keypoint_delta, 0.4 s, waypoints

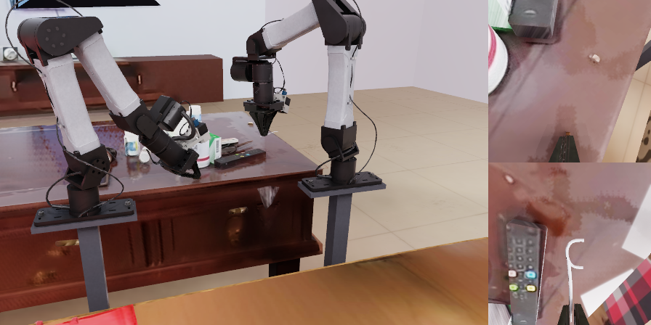R 59 331 1178, 4 100 -4, 76 -6 -65, 6. L -125 409 1038, 52 72 45, 69 -4 -72, 2. Camera 424, 0 34 94, 100 0 0

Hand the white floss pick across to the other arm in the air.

R496482500495500506487503513 L497500508489496518494494510
